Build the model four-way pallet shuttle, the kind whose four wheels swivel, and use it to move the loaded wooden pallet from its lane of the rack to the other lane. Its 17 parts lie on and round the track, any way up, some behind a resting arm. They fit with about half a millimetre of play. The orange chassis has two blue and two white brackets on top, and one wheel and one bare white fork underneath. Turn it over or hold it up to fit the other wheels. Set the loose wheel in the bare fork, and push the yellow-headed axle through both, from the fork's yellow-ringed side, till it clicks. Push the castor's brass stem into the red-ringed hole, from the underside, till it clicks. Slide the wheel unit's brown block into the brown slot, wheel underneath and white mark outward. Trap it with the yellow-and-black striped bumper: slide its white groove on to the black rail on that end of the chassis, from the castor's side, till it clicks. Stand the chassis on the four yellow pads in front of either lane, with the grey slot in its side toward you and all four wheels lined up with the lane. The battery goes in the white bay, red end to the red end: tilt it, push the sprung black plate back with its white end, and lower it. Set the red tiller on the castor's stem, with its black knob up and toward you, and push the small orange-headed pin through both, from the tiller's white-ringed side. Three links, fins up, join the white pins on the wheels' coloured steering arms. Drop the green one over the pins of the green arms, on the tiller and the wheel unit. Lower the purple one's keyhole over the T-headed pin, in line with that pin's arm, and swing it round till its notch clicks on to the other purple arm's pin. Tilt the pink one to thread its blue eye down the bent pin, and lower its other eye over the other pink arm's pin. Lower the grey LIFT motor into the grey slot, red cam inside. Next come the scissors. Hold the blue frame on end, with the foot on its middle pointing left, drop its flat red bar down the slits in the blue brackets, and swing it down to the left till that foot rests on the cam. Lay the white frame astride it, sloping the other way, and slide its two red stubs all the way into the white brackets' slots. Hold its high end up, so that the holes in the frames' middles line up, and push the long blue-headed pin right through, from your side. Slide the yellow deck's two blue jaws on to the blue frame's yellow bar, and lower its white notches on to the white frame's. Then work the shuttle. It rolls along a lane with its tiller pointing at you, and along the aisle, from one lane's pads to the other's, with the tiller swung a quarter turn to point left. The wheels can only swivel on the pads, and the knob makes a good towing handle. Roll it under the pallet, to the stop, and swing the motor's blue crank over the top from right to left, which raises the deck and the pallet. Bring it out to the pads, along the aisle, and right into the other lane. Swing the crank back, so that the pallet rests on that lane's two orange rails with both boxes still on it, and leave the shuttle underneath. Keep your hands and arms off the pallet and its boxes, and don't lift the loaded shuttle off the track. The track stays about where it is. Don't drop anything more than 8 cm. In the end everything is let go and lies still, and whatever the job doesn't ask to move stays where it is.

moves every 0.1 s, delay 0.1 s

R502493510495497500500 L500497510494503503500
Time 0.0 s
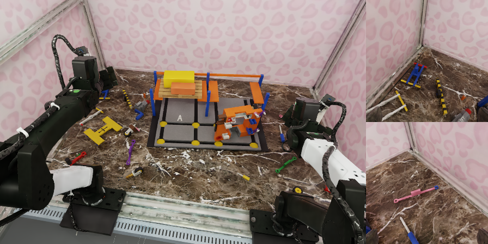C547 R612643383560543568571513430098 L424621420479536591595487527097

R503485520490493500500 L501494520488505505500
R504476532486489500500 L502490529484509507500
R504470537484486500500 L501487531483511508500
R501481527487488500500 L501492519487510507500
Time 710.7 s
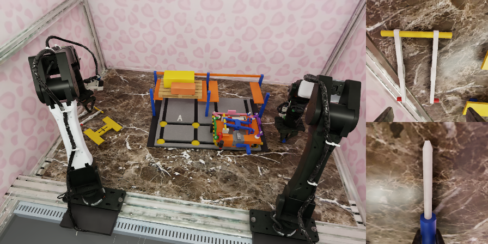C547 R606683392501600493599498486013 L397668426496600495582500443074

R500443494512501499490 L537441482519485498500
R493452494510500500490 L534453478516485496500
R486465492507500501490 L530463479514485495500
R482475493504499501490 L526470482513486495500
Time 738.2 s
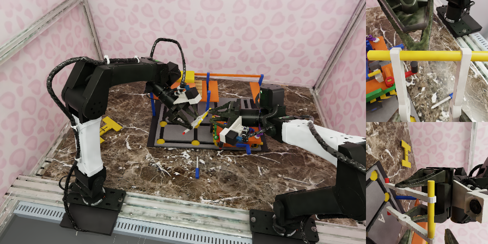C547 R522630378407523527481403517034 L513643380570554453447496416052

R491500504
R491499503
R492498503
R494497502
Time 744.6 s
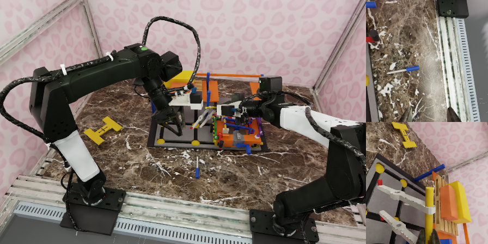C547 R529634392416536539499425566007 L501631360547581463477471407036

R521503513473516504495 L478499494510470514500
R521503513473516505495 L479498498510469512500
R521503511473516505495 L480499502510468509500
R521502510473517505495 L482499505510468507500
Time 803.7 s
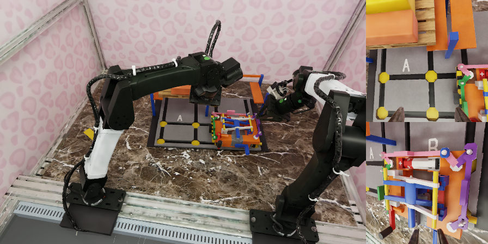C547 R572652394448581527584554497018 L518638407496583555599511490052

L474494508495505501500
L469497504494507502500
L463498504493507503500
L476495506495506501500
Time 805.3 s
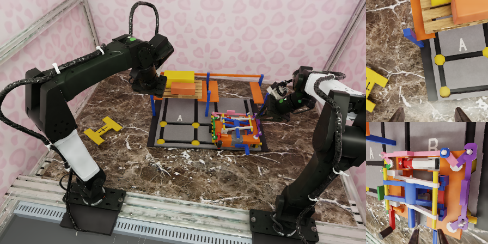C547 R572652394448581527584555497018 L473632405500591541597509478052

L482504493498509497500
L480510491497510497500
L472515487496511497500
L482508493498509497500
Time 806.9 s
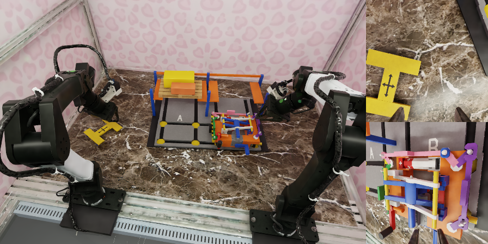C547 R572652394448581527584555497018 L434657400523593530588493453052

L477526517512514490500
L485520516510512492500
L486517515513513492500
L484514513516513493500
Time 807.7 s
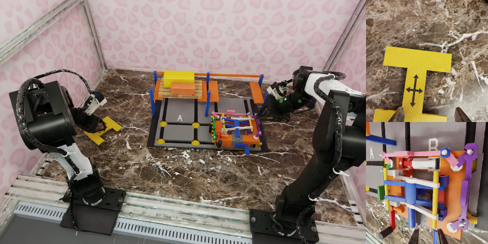C547 R572652394448581527584555497018 L419669402535584541582493443052

L493507506513507495500
L495506505511507495500
L498504506509507495500
L498503506509506495500
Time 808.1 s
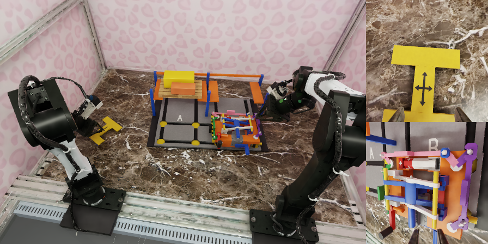C547 R572652394448581527584555497018 L415671402537580547580498440052

L499504504508505495500
L498505503508504494500
L498505503508504494500
L500504503507504494500
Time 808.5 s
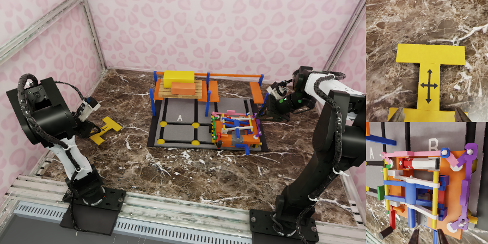C547 R572652394448581527584555497018 L413672401538578550579501438052

L503501504506504495500
L505500505505504495500
L505500505505503495500
L505500504504503494500
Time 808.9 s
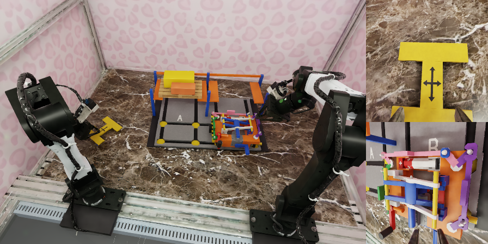C547 R572652394448581527584555497019 L412673401538577551578502438052

L505501504504503494500
L504500503503502495500
L503498503503501497500
L502497502
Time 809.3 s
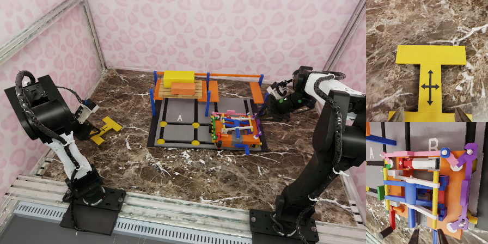C547 R572652394448581527584555497019 L413673402542574552577501436052

hold
hold
hold
hold
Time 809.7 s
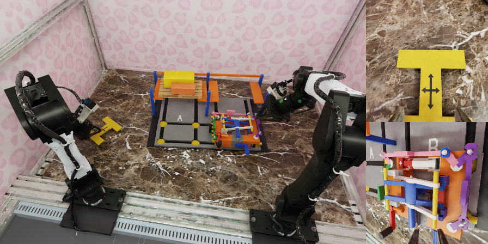C547 R572652394448581527584555497019 L414673403543573553577501436052

L506509505499501500500
L510514510
L511515511500501499500
L510515512
L505512513
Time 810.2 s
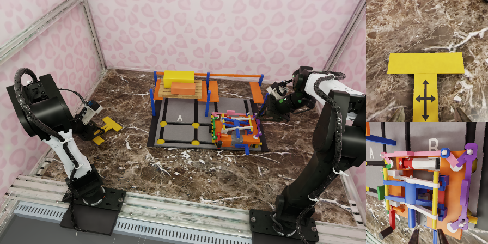C547 R572652394448581527584555497019 L417676404545572552575500434052

L505511513
L504509511
L502508509
L501508508
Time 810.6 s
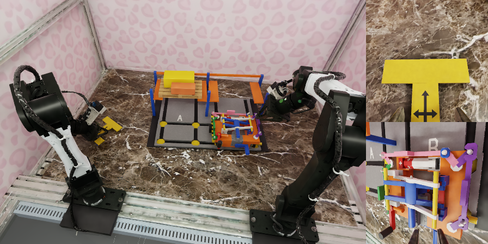C547 R572652394448581527584555497019 L419679407546571553575501434052

L502508507
L502508506
L502508506
L501509506498498502500
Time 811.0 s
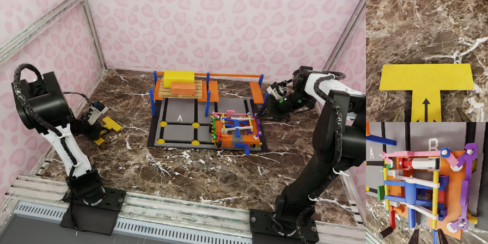C547 R572652394448581527584555497019 L420681408546571554575501434052

L500508505498498502500
L499506503498498502500
L498505502498498502500
L498504501498498502500
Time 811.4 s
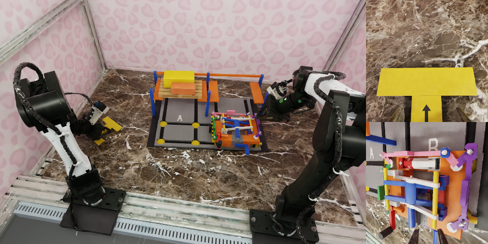C547 R572652394448581527584555497019 L421682409546570554575501434052

L498504501498498502500
L498505501497498502500
L498504501498498502500
L498503500
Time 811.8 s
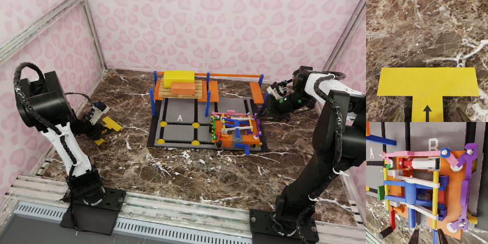C547 R572652394448581527584555497019 L420682410545571554576501435052

L498501501
hold
hold
hold
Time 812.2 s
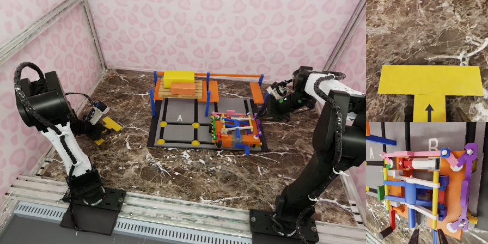C547 R572652394448581527584555497019 L420683410544572553577501436052

L501499500500501499460
L501500500500501499460
L501500500500501499467
L501499500500501499471
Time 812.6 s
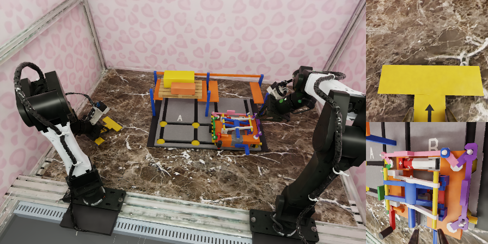C547 R572652394448581527584555497019 L420683410544572553577501436030

L501499500500501499471
L501499500500501499471
hold
hold
hold
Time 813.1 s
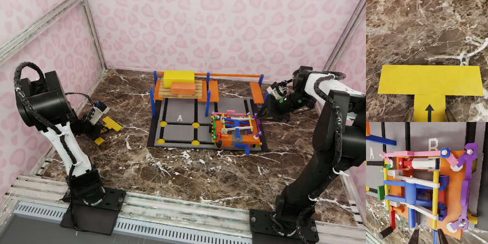C547 R572652394448581527584555497019 L420683410544572553577501436030

hold
hold
R498500499506494498500 L501488500
R496500498512489495500 L501476500
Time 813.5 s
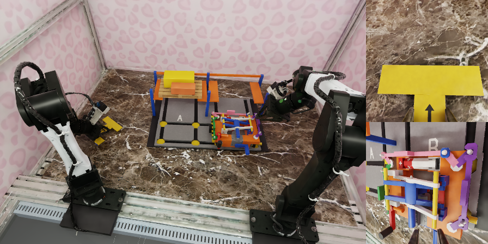C547 R572652394448581527584555497019 L420683410544572553576501435030

R495500496517485493500 L508467502500502500490
R495499495520483492500 L515460506501504501490
R495496496523481491500 L523461506501506501490
R495495498524480491500 L527466503499506500490
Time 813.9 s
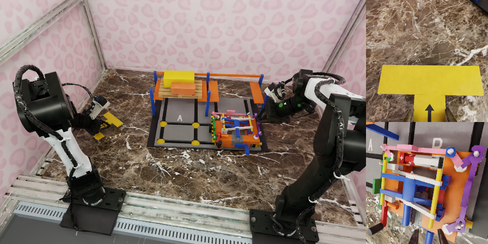C547 R572653393449580530586550513019 L423675411547572551573500432030

R494496498524480490500 L527469500498505500490
R494497498524480490500 L527469499498505500490
R493497498524480489500 L526468498498504501490
R493496498524480489500 L524467497499504502490
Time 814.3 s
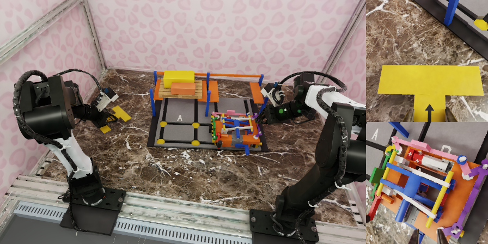C547 R571654391450578537585537537019 L434666411553572544566497425030

R493496499524480489500 L523468494499503502490
R494496499524481488500 L523468492499503502490
R493497498524481488500 L523469490499503502490
R493497498524481488500 L522469489499503502490
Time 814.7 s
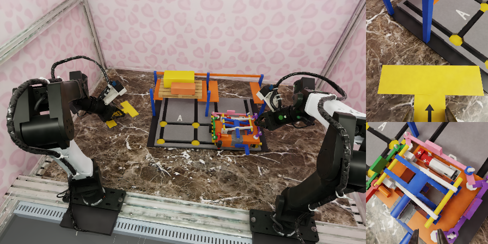C547 R570654390450575543579519558019 L443657409557572538559495420030

R493497498524481487500 L521469488499503502490
R494497498524481487500 L520469486500503503490
R493497497524482487500 L520469484500503503490
R494497497524482487500 L519469482500503502490
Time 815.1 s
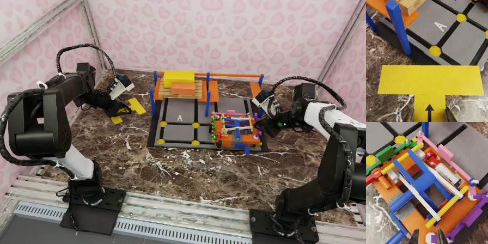C547 R569654388451572549569498572019 L452649404561573532553493415030

R493497497524482486500 L517470481500503502490
R493497498525482486500 L516471480500502502490
R493497498524483486500 L516471477500503502490
R494497497524483486500 L515471476501503502490
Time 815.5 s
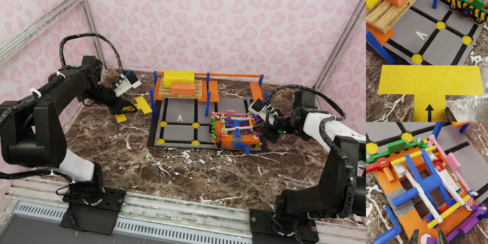C547 R568655386451568555555475580019 L460641397563573526546492412030

R494497497524483485500 L513471475501502502490
R494497497524484485500 L512472474501502502490
R494498497524484485500 L514474478501503502490
R494498497524484484500 L515476484502504502490
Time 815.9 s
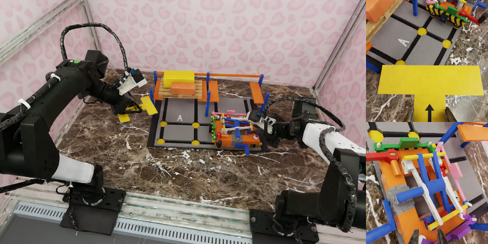C547 R566655384451563560537453580019 L466633389565573520539490408030

R493498497524484484500 L520483500503504502490
R493498496525485484500 L523489515504503501490
R493498496525485484500 L527494525505503500490
R494498496524486483500 L529495531508502499490
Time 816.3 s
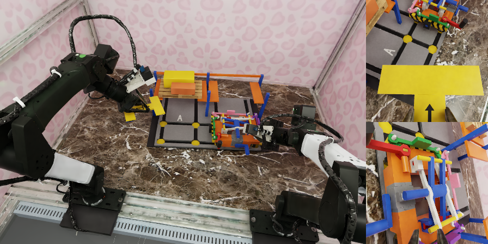C547 R565656382451558565518434573019 L474629386566574512530488405030

R495496497523487484500 L531492531510502498490
R495497497522488485500 L533489531512503497490
R496497499517491489500 L535489531512503497490
R497497501511494493500 L537490529511502496490
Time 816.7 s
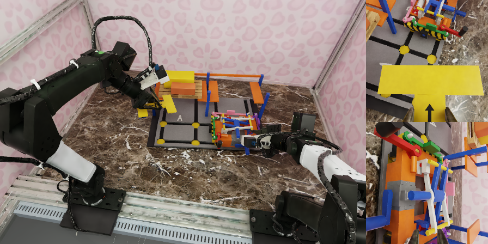C547 R564656380450553569499420561019 L484631391568573507523488403030

R498496503508497496500 L538491527511502496490
R498497502506498498500 L539491525511502495490
R499497501505499499500 L540490524511502495490
R498498501503499499500 L540490523511502495490
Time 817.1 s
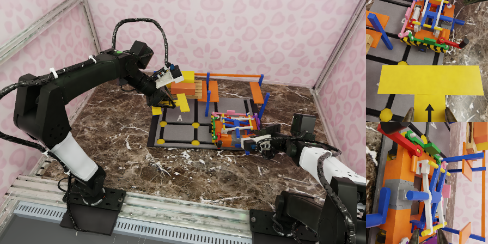C547 R564656381450551570494417556019 L496633395569572503515490402030

R499499500 L541490521511501494490
L541490519510501494490
L542491517510501494490
L543490516510501493490
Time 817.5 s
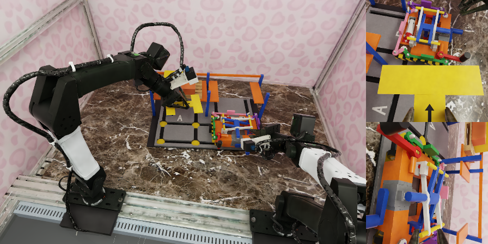C547 R563655381450550571492416554019 L508636396571570500508491401030

L543491514510501493490
L543491513510501493490
L543491512509501492490
L543490510509501492490
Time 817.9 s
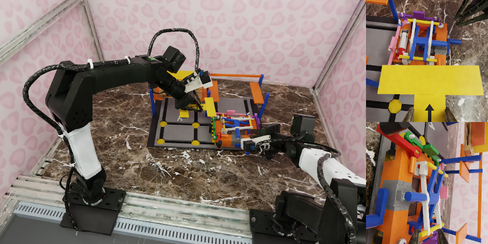C547 R563655381450550571492416553019 L520639395572569496501493400030

L543491508509501492490
L544490506509501491490
L544491505509501491490
L544491504508500491490
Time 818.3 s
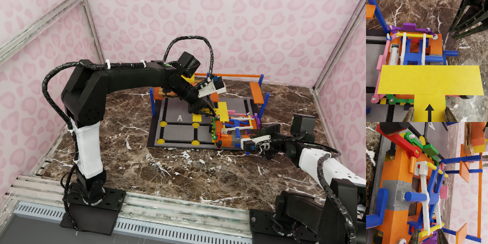C547 R563655381450550571492416553019 L532643393574567492495493400030

L542493511508499492490
L541496517508498492490
L539499524508496492490
L534501526508495493490
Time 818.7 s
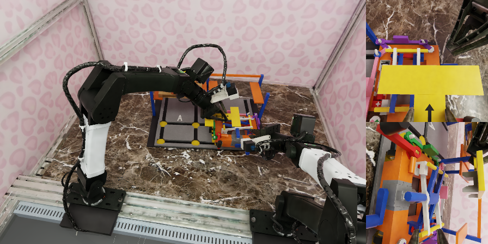C547 R563655381450550571492416553019 L543648392575565489490494401030

L527496524507495493490
L524492522508496493490
L521490520508496493490
L520490518508496493490
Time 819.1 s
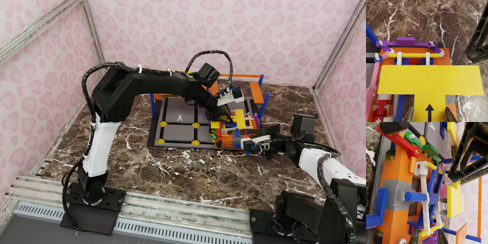C547 R563655381450550571492416553019 L549653395575565490491494401030

L518492516507496494490
L516490515507496494490
L514488515507496494490
L513488514507496493490
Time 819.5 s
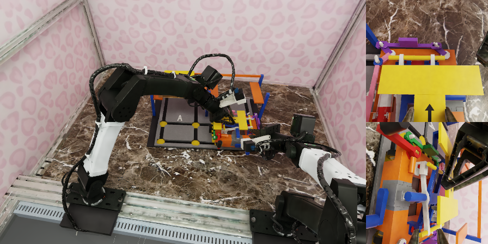C547 R563655381450550571492416553019 L551657396575565490491495401030

L512489513507496494490
L512491513507496494490
L510492511506496495490
L509492511506497495490
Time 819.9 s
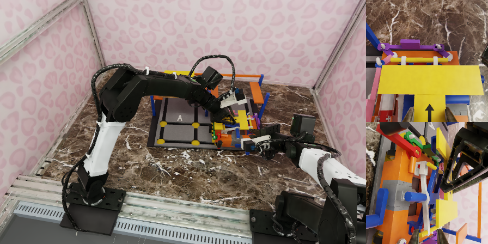C547 R563655381450550571492416553019 L552657397576564491491496400030

L508490510506497495490
L507490510505497495490
L507490510505496495490
L507490510505497496490
